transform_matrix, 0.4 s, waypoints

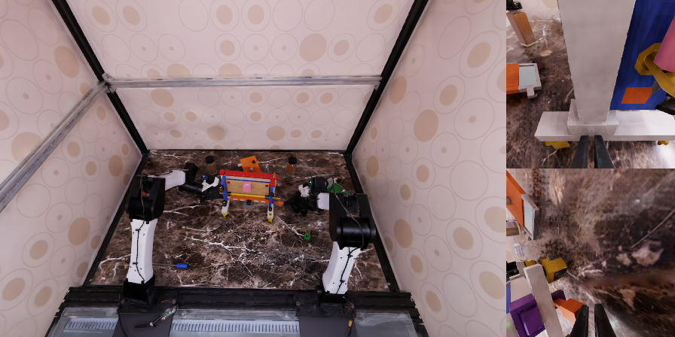R 390 -203 20, 34 66 -67, -30 -60 -74, 5. L 420 91 46, -10 -94 -34, -99 11 -1, 8. Camera -121 -72 885, 64 2 -77, 2 -100 -1
right matrix: 0.888 -0.305 0.343 0.390 -0.459 -0.596 0.659 -0.203 0.004 -0.743 -0.669 0.020; gripper: 0.005
left matrix: -0.041 -0.994 -0.098 0.420 -0.337 0.106 -0.935 0.091 0.940 -0.005 -0.340 0.046; gripper: 0.008

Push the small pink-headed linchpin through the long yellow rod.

right matrix: 0.893 -0.285 0.349 0.392 -0.450 -0.586 0.674 -0.198 0.012 -0.758 -0.652 0.027; gripper: 0.004
left gripper: 0.007
